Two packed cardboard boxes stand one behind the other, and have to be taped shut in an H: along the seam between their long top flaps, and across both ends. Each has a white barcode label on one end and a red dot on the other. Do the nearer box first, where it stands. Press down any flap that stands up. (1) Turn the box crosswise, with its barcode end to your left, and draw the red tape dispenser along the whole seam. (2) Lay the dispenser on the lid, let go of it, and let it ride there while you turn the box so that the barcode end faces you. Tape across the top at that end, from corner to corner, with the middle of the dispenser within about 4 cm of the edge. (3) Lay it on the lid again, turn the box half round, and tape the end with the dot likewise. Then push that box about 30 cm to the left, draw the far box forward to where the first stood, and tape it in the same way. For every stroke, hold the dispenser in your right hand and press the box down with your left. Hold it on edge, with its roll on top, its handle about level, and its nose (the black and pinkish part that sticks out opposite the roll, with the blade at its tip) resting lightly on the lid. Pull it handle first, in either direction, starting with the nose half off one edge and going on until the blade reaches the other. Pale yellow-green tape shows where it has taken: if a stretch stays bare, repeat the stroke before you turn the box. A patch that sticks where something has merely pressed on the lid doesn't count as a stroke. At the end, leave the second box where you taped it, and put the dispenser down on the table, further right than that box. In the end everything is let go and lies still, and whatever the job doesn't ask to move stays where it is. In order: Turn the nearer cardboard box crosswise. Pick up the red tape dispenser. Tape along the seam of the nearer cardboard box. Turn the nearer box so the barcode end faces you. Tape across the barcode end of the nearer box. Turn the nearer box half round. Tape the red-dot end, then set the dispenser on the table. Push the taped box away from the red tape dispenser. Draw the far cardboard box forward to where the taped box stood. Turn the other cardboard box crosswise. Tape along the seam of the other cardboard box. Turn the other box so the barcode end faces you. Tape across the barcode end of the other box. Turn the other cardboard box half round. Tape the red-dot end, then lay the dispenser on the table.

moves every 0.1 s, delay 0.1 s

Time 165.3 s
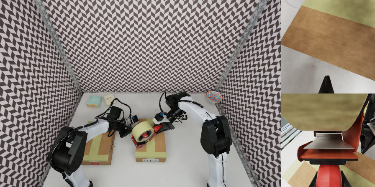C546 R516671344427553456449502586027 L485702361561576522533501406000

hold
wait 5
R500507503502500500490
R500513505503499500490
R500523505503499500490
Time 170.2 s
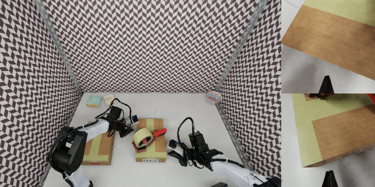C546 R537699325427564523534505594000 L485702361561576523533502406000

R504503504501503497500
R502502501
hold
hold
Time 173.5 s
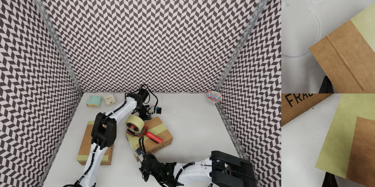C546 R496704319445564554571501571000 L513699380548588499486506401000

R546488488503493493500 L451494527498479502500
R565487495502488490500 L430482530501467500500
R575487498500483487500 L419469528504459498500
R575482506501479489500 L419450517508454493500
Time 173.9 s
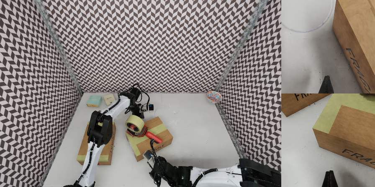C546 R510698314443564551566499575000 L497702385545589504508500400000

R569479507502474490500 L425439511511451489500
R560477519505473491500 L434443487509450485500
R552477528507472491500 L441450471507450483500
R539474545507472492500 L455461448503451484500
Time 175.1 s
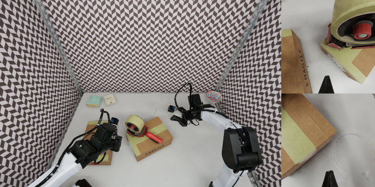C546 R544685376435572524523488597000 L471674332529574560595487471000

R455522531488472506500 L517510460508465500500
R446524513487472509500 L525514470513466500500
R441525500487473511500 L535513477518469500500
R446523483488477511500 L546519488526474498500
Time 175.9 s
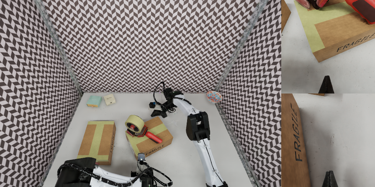C546 R515701390426565486480499598000 L501697309496559580600499506000

R499500493496498504500 L515511515518500501500
R501499494496499503500 L506497511512501501500
R501500494496499503500 L503492508510501502500
R501500494496499503500 L500492506508501504500
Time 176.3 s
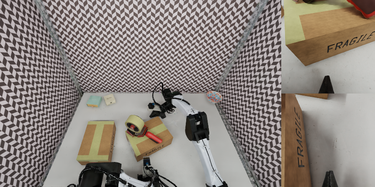C546 R513701389425564484479499598000 L506704312495550587600496508000

R501500494496499503500 L499493505507501505500
R501500495496499502500 L498493505507501505500
R502502496497500501500 L498493505507501505500
R502502498 L497494505506501505500
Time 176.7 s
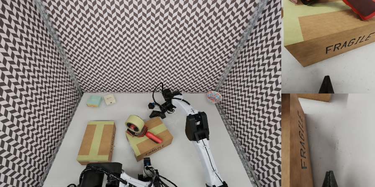C546 R513700387424562482478501598000 L507704313496548588600495507000

R502503501 L497495503504501504500
R502502501 L497496502502501503500
R502502501 L498498501
R501502500
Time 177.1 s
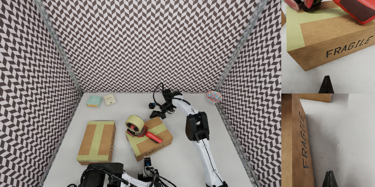C546 R513700387424562482478502598000 L506702314495544590600498507000

hold
hold
hold
hold
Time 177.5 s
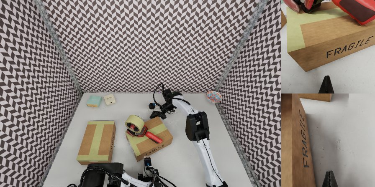C546 R514701387424562481478502598000 L506702314495543590600499506000

hold
hold
R498496502501500504500 L501501502
R496494504502500507500 L503501505500501499500
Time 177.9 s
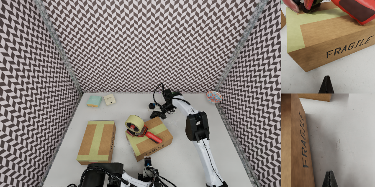C546 R514701387424562482478502598000 L506702314495543590600500506000

R497491502501501512500 L501500511
R499488500501502516500 L500500515
R501484498500503518500 L499498519500501497500
R501475498502504519500 L501495520500502495500
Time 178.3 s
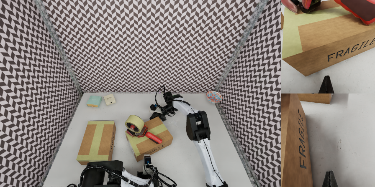C546 R514704386418554481480503598000 L505704317494544590600502506000

R501473496503503516500 L501494519500503495500
R504475493503503514500 L503495517499505495500
R513479490503505508500 L500496512496509496500
R522484486502506503500 L496496509493511496500
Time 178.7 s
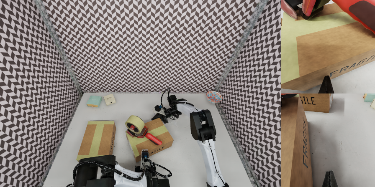C546 R517703384410542485484501599000 L503703322496544590600502503000

R526486480502507499500 L490497510491513497500
R527488478502507497500 L488498511490514497500
R525490474502507495500 L488499512490515499500
R524491473503507494500 L490499512489516499500
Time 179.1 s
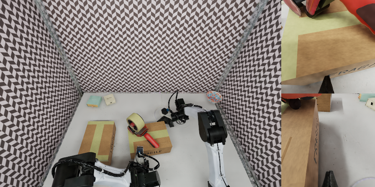C546 R527701377409541493493501600000 L496703324505552585600503492000

R521493471502508493500 L492500513489518499500
R520496469501508492500 L493499513489519498500
R517498469500508492500 L496499514490519498500
R514500469500509492500 L499497514490519497500
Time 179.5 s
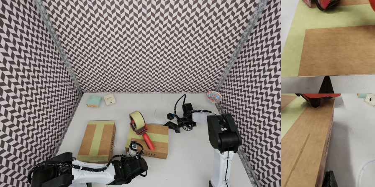C546 R534700367411545501501500600000 L487704329513562577598505480000

R512501469499509492500 L503496515491519497500
R510501469499510492500 L504495517491520496500
R508501471498510492500 L507493518492520496500
R506501471498510493500 L509492520493520495500
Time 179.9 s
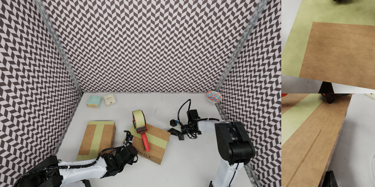C546 R538700356414550508509500600000 L480705334517572567595507468000

R502501472498510493500 L513488523494520495500
R499500471497510493500 L517484527495519494500
R495500470496510494500 L520483531496518495500
R493500470496510494500 L523483532496518495500
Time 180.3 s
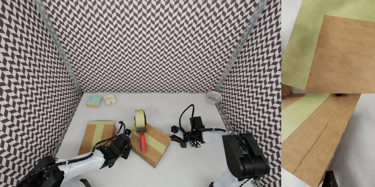C546 R540700345419556517520500598000 L475707340520582554590507456000

R491500470496510495500 L526484533496519495500
R490499471496511495500 L528483535496519494500
R487498472496511495500 L531483536497519493500
R486498474496512495500 L534482536497519493500
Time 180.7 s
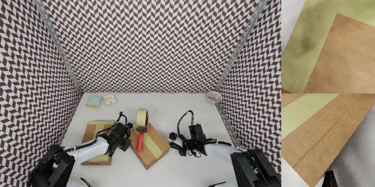C546 R538701336424561521527501596000 L474707347520588544585507448000

R484497476497511496500 L537483535497518494500
R483496478498511497500 L540484533497518494500
R482496480499509498500 L540486530498517493500
R481494483500507499500 L540488526498515492500
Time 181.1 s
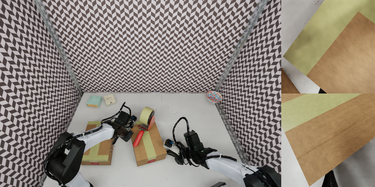C546 R533702326429567524534503594000 L477705357519591536579507439000

R488494489500504500500 L534490518500513491500
R495494493500501501500 L529492513501510489500
R512496496496506499500 L518491507502511488500
R525498494491510496500 L510488506503512486500
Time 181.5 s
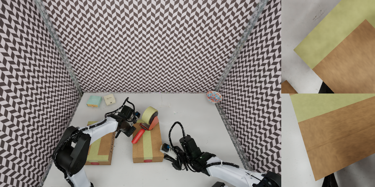C546 R531703320432569522536505593000 L480703362522592533573507432000

R534486500486526494500 L500475508507516482500
R538475506482539491500 L490461511511518478500
R525453519485550492514 L480442517518519474500
R514437532489557494508 L478428522523521470500
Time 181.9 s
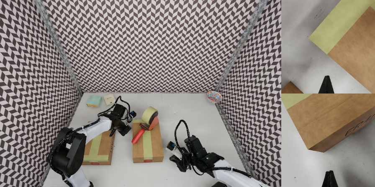C546 R540697321444577529561515578002 L472698365535588532567500426000

R497437535493557495519 L481434521523519473500
R488442535496557496512 L485444519520516476500
R479453535500557495526 L497459515515512482500
R474458535504557494518 L504466514513509487500
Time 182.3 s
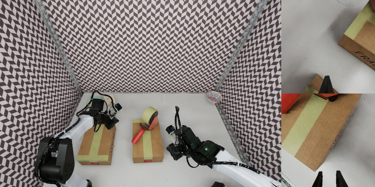C546 R531679329465584542589516543029 L460686371552575541562499421000

R470465535509557493528 L510473510510507490500
R468464535515556493519 L511477509508506492500
R468470535523554492526 L510478509508505492500
R470475533528552490517 L510479509508504493500
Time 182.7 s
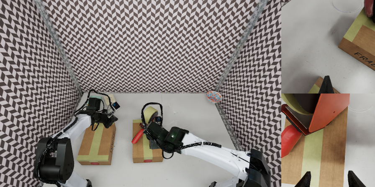C546 R517674337493585552600505505060 L461685371555573541559500420000

R472481530534546490516 L510480508507504493500
R473484529537539490508 L510480508507504493500
R479488522532527492505 L509481508507503494500
R483489517526517495500 L507485506506502495500
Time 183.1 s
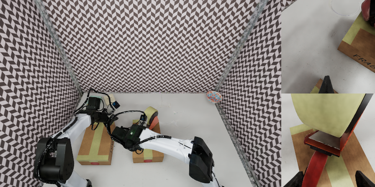C546 R500677345526572565594498465079 L462683372558570541558500419000

R496484511519509497500 L504491503504502497500
R502478508515504498500 L502494501
R504476506512502498500 L500496500
R502478505511501499500 L499498500
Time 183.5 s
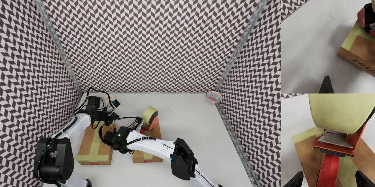C546 R497679347535564569589499455080 L464680373561567542556501417000

R501479505510500499500
R500482505510500498500
R500483504509499499500
R499487503507499499500
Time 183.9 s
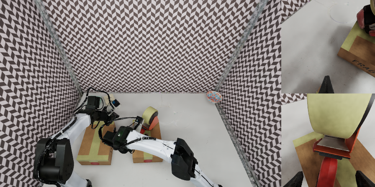C546 R498676348536560571589501454080 L463680373562566543556501417000

R500493503504499499500
R501495502
R501497501
hold
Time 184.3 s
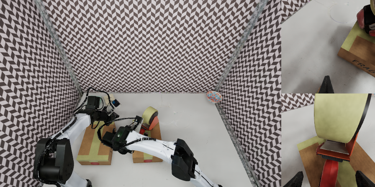C546 R497674348536556574589502455080 L463680373562566543556501417000

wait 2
R498501499
R495503499500499502500
R492510500
R489517501501498503500
R492525505
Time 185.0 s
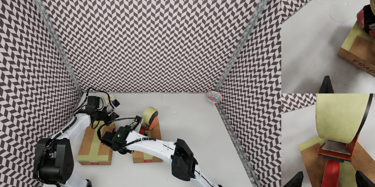C546 R497674349535556575589504455080 L463680373562566543556501417000

R495530508
R498528512
R500525514500499501500
R502518513
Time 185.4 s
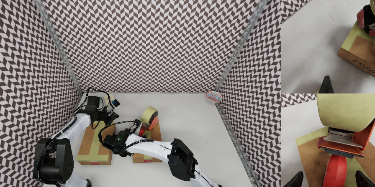C546 R496683349534556575590502457080 L463680373562566543556501417000

R504510511500500501500
R504504506500500501490
R505502502500500501490
R509501500500501501475
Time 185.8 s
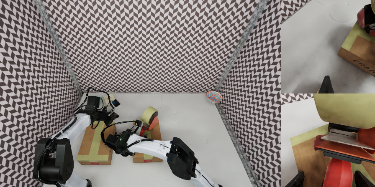C546 R497687351534556575591502458074 L463680373561566543556502417000

R512502497500501502480
R514502495500501502460
R515502494500501501470
R514503495499501499461
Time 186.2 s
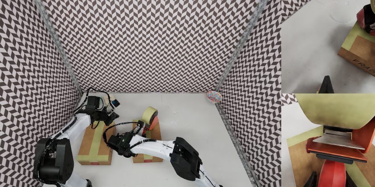C546 R500686350533556576590504457033 L463680373561566543556501417000

R511504496498500498473
R510504497498500496473
R510503497498500495473
R510503497498500495490
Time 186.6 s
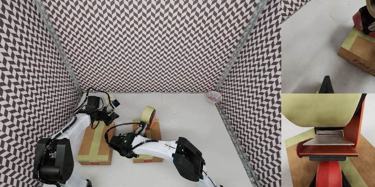C546 R501686349532556576590507457027 L463680373561566543556501417000

R510503497498500495490
R511500498499500494490
R512497498499500493490
R511485500502499493490
R511473503504499493490
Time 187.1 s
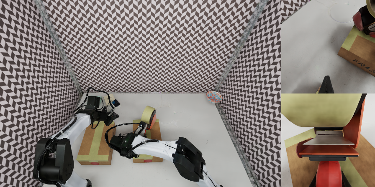C546 R501686349532556576590506457027 L463680373561566543556501417000

R507462503505495494490
R501451505506491496490
R496440499505482500490
R493430495504475503490
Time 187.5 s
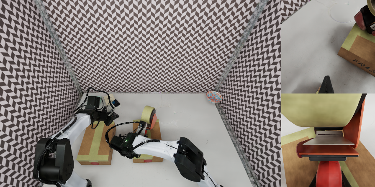C546 R503684348533557575592498462027 L463680373561566543556501417000

R493427489503469506490
R488427485503465507490
R485435483503462508490
R483444483503460508490
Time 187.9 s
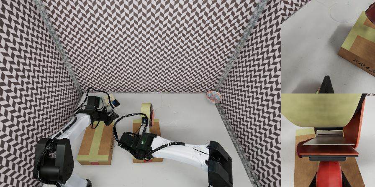C546 R506671341510564576599495490027 L463680373561566543556501417000

R481452484503459508490
R479456484503458510490
R476458486504457512490 L500501498499500500500
R475458488505456515490 L500503495498501500500
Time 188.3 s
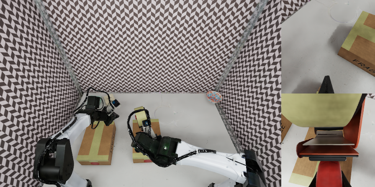C546 R508666332484572567595493531027 L463680373561566543556501417000

R474458492506456516490 L501508485492506502500
R472457494507456518490 L501512476487510505500
R469455494507455520490 L503513467478521509500
R467453493508453522490 L505518460470529513500
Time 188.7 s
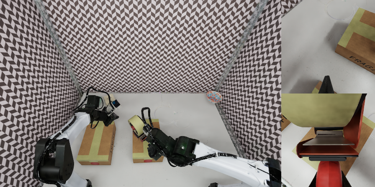C546 R512669326464580548576495565027 L463679371561570537552499415000

R467450492508453524490 L515520463468536519500
R467449491508452525490 L523520461469539524500
R469449489508451525490 L543518462480538527500
R471451487508451525490 L553517465490534528500
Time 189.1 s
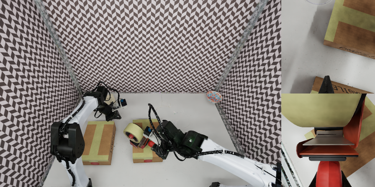C546 R513670323449582525549504587027 L468680369553585504525490404000

R470452489507453525490 L552516458502526524500
R467453493506455526490 L548516460511519520500
R465452502507465525490 L528515459510511514500
R465452508507474525490 L515505465510507509500
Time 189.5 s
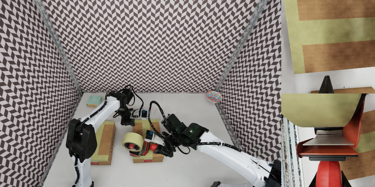C546 R515671320443582501517512598027 L488684357532594493494495400000

R466452506508482525490 L504499481507502504500
R467452505507486525490 L498500493504499503500
R468453503506488525490 L498504498501498502500
R468453503506490525490 L497507496499498503500
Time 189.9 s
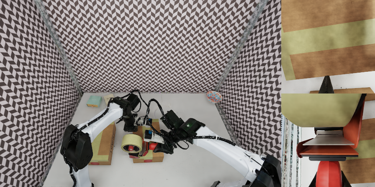C546 R514671321442581495507511599027 L490683351529596500489503401000

R468453504506490525490 L497507494498498502500
R468453505506491525490 L497507493497499502500
R469455505505491524490 L497505494497499502500
R472462502504492521490 L499501496
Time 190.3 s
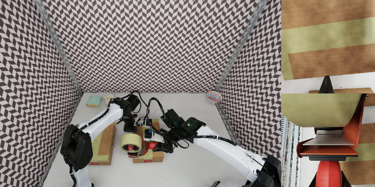C546 R512667322438578495503509600027 L490684351527596500491502400000

R477472499502493517490 L499501497
R483482496500494513490 L500501497
R488487495499496510490 L500500498
R491490496499497508490 L500500498
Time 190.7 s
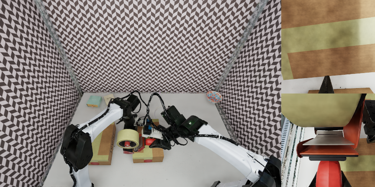C546 R508662323431572495499506600027 L489685351527596500492502400000

R494494496499498505490 L500500498
R497497497499499503490
R500500497
R501501498
